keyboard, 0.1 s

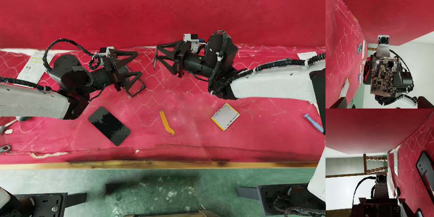R -1 405 378, -89 8 44, 6 100 -6, 42. L -79 410 333, 89 0 45, -4 -100 9, 79. Camera 554, 1 91 41, 100 -1 0

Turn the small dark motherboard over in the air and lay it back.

R> x6
